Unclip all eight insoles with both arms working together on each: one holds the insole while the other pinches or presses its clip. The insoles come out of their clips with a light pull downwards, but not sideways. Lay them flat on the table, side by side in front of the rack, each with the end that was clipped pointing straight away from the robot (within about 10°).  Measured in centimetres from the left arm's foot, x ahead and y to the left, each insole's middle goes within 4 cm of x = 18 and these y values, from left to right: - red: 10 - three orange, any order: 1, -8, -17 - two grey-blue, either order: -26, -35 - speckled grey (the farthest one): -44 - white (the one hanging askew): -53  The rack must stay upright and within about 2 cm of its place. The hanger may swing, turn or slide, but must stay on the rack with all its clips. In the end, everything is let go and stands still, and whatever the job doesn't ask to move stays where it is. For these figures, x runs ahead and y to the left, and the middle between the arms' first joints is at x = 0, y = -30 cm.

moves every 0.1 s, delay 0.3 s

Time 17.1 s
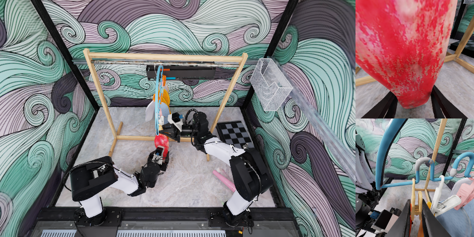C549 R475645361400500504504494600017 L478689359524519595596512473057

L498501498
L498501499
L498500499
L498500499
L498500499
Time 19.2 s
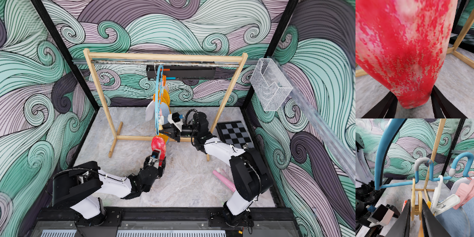C549 R475645361400500505505494600017 L473689351525530592596507471057

R500499497500499500516 L454521480479497509500
R501497497500499500516 L452523480478497509500
R501496496500499500511 L453523480478498509500
R502493495501499500506 L453523479477498508500
R502491495501499501506 L453523477476499508500
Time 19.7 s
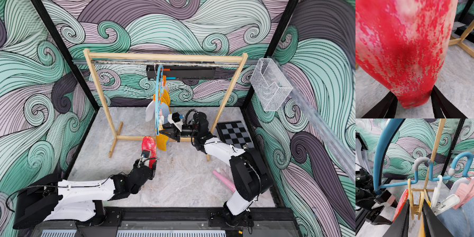C549 R475645361400500506506494600026 L460690345520548585597505474057

R502489494 L456521477477500508500
R502488494502499501500 L457520475477501508500
R502488493502499501500 L458518475477502508500
R502489494 L461515476478502507500
R507490494 L463511476478503506500
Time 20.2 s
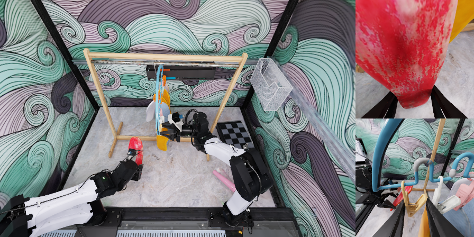C549 R475645361400500506506493600037 L443694340514568572598503479057

R513491495 L464508477478504504500
R515492493 L467505478480505503500
R519493493 L468505477480506503500
R519494492501497500500 L469504476479507503500
R519495491500496500500 L470503479481507502500
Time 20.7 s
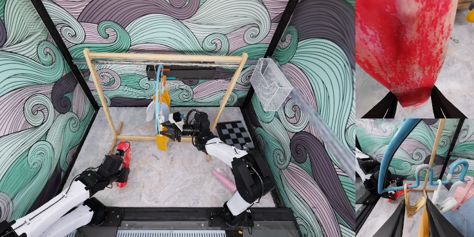C549 R477643361400499507507492599037 L424699334505585552599503485057

R519495491500497500500 L469503479480507502500
R519496492 L469504478479508502500
R518496492500498500500 L471503480481508501500
R512497496499500500500 L470502480481508501500
R507498499499503500500 L468501480481508501500
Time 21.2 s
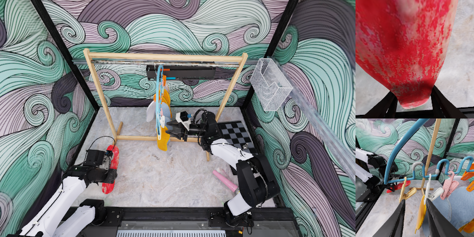C549 R484642362400499509509492599037 L408701328501595531599503489057

R503498501499504500500 L469501482482507501500
R502499505498506500500 L466500482482506501500
R502498508498508500500 L464501480481506502500
R501498509498509500500 L464500481482505503500
R499499510497509500500 L469509482483505502500
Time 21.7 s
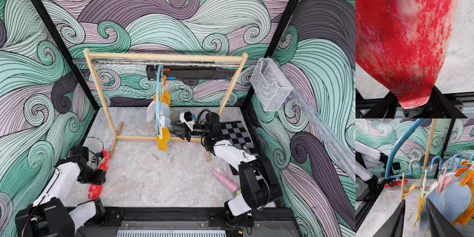C549 R488643363401499513513492599037 L395704322501600507599500489057

R497499509498509500500 L476515484485505502500
R496498506498506500500 L483514487489504501500
R493498504498504500500 L489514493494504502500
R492498502 L494515495496503501500
R490497501 L499517494496503500500
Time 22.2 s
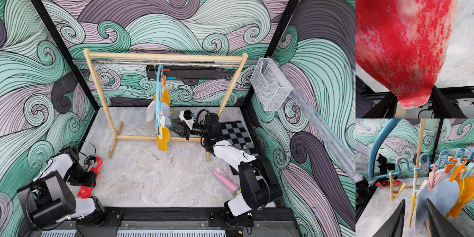C549 R488644368403500526525493596037 L382709317499599487599499489057

R491497501 L501517492496502500500
R492497503 L501513493497502500500
R494496503 L500509494497502500500
R495494502 L499505496496502499500
R496493501 L498503497496501499500
